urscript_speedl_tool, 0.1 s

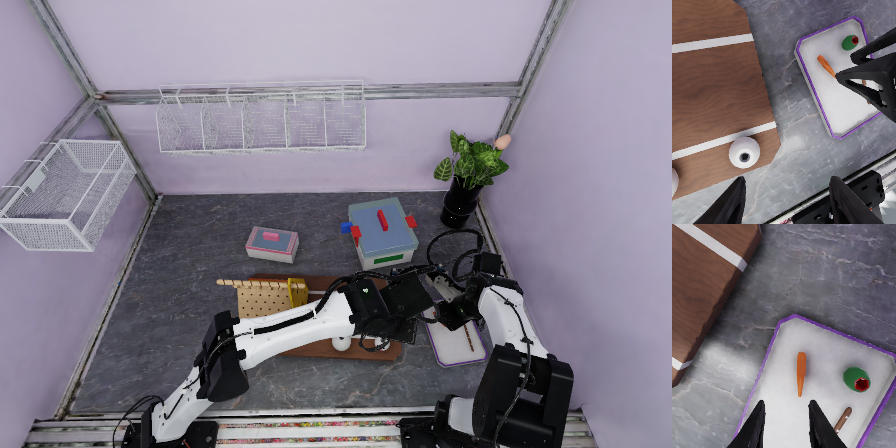R 265 818 377, -22 94 26, 86 5 51, 31. L 136 750 315, 35 90 25, 92 -28 -29, 58. Camera 881, -1 77 64, 100 1 0

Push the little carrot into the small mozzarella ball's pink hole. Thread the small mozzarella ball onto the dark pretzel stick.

speedl(in_tool([-0.002, -0.001, 0.004, 0.00, 0.00, 0.00]), a=5) # right
rq_move(166) # right
speedl(in_tool([-0.015, -0.005, 0.045, 0.01, 0.02, -0.02]), a=5) # left
rq_move(89) # left
